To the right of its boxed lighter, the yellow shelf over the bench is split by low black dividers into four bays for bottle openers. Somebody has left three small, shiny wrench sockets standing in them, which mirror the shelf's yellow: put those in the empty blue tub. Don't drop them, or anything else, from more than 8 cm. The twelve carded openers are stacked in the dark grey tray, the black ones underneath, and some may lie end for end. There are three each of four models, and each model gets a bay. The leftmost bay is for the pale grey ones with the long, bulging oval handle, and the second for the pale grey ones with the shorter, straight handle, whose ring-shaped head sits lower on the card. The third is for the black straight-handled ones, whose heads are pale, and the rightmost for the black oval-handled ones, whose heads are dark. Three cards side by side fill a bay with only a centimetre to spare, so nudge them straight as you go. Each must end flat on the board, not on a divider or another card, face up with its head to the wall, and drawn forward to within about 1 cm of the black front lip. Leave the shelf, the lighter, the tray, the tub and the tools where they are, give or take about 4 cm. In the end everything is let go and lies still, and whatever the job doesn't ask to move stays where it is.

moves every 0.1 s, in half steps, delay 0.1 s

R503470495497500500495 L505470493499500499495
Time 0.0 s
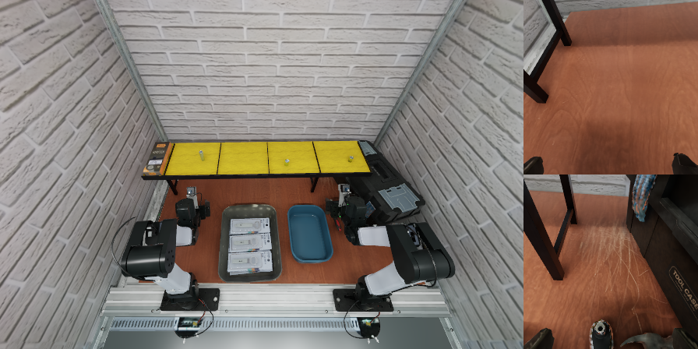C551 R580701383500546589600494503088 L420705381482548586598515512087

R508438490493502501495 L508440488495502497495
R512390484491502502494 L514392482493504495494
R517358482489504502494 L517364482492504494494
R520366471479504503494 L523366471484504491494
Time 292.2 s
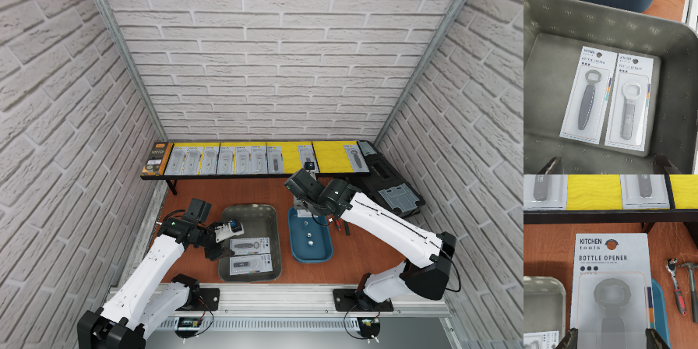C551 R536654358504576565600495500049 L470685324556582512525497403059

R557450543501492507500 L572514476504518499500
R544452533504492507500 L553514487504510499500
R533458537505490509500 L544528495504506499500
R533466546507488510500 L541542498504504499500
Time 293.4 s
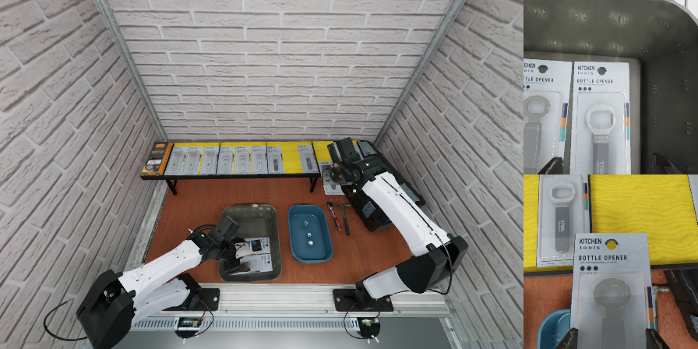C551 R561653379506580560600494498049 L484704316555583501509495401059

R525476591515490511500 L514530512510500493500
R521476578516492509500 L510526508507500496500
R516480577516490509500 L510514508507500496500
R514480581516488509500 L511504506506500495500
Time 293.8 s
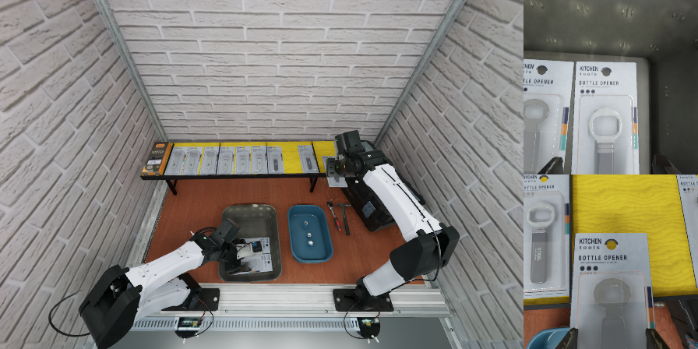C551 R567655388505580559600495498049 L484708317556583502509496400059

R520482597516490509500 L508504503506500495500
R518480580517492507500 L506504500
R499486576517490507500 L503504500
R483484571517490507500 L503498503
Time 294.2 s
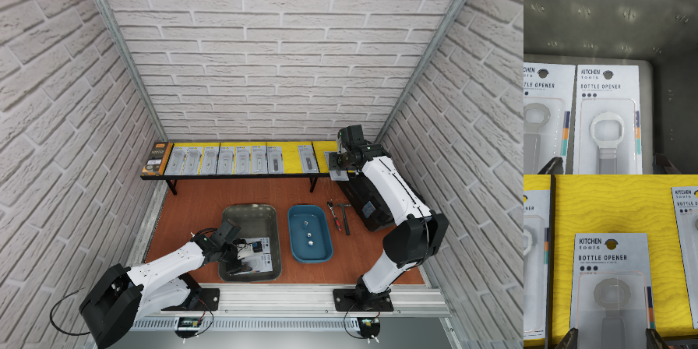C551 R572658398505581559600496498049 L485708317557582503509498400059

R479484578518492508500 L503498503
R482486573518492508500
R485484562517494507500
R487476549517494507500
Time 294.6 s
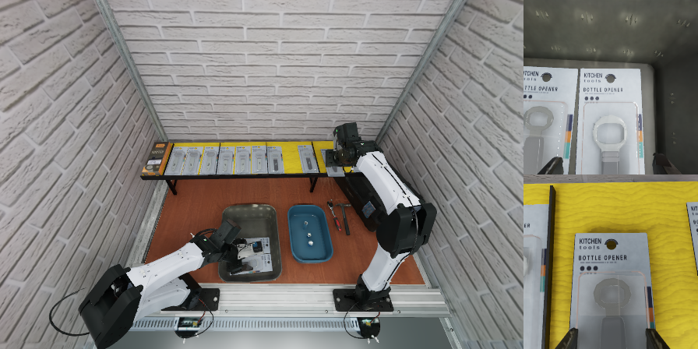C551 R570662406503581559600496500049 L486708317558581504509499400059

R488470546518494508500
R488472543517494507500
R488474543517494507500
R486478542517494507500
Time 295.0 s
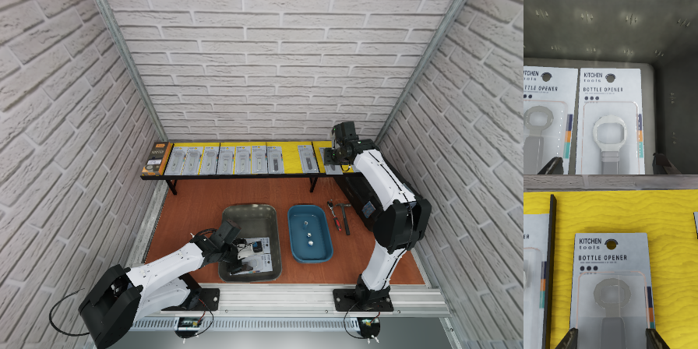C551 R569663409503580560600496500049 L486708317558581504509499400059

R486478542515494508500
R486476542515494508500
R485474540517494507500
R488474532515494508500
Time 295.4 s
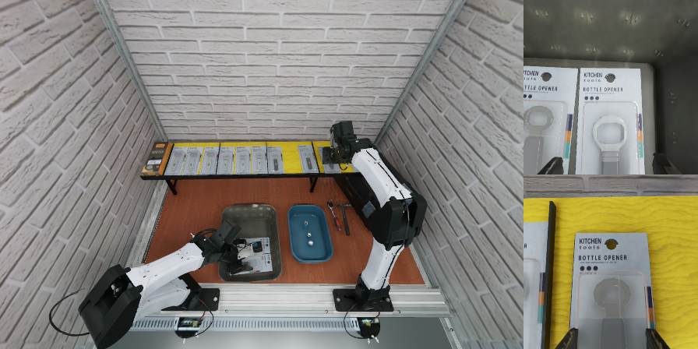C551 R569664411503580560600497500049 L486708317558581504509499400059

R490472528514494506500
R489470526514494506500
R489470526514494506500
R489472523514494506500
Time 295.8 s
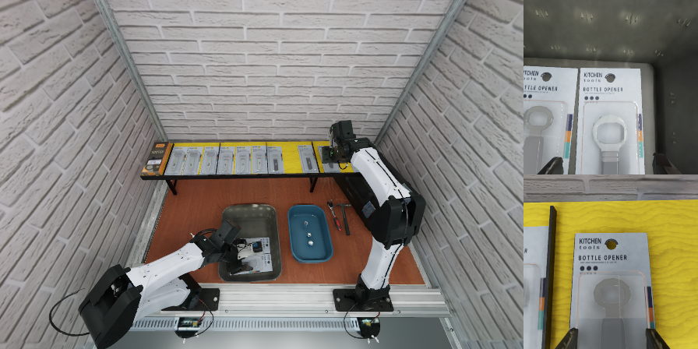C551 R569664413503580561600497500049 L486708317558581504509499400059

R492476521512496505500
R495482515510498505500
R498488510507498502500
R500492506
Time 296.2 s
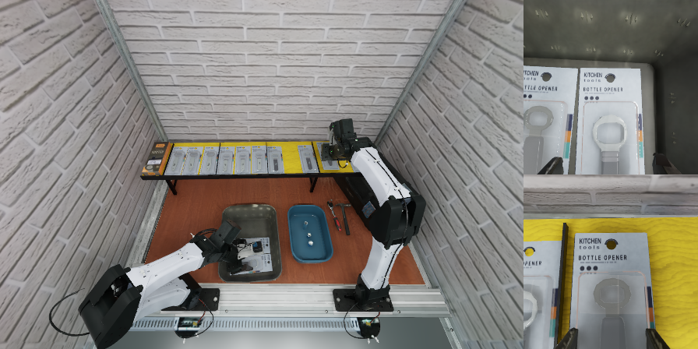C551 R567661415500577564600499502049 L486708317558581504509499400059

hold
hold
hold
hold
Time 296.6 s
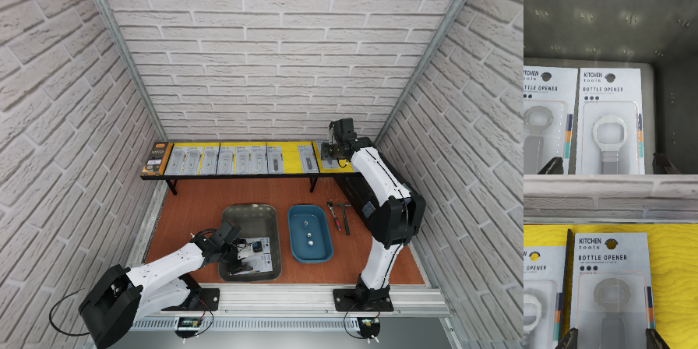C551 R567661416499576565600499502049 L485708317558582504509499400059

hold
R500506494497502500500 L500506497
R500512492 L502514493
R500524492 L502518493
R502536490 L504516502
R502534490 L507508510
R503514492 L508508512
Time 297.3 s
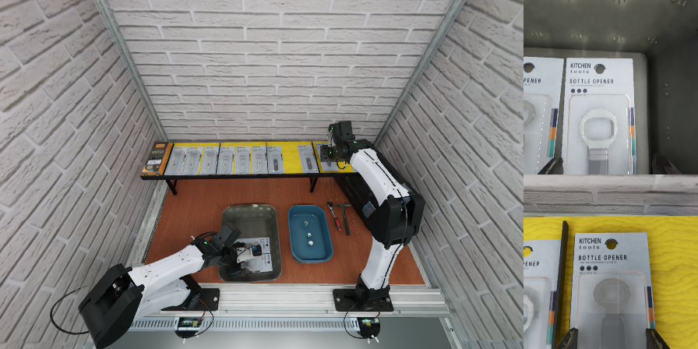C551 R567666415500577563600498502049 L485712315557582502508497400059

R503496495 L508512512
R496496490 L507516510
R489496488 L508516512
R489496488 L509508513
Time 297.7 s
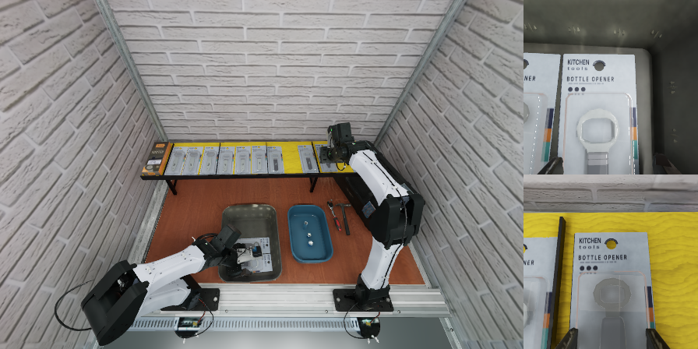C551 R567666416499577564600499502049 L485714315557582503508498400059

R486496488 L508512512
R484496488 L505516509
R486496488 L504518507
R492496488 L505508509
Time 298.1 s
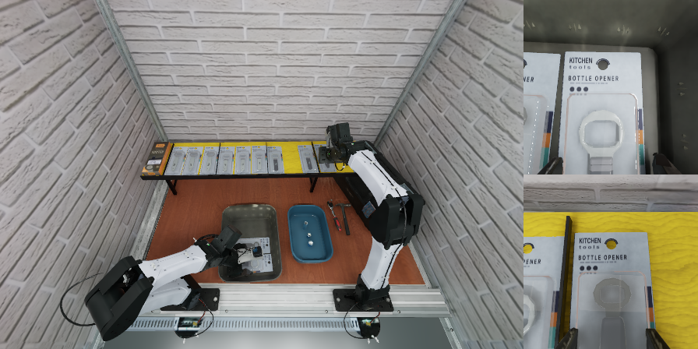C551 R565666415499577564600499503049 L485716315557582503508498400059

R496496490 L507502510
R498496489 L504502507
R499496490 L503500506
R499498490 L503500506
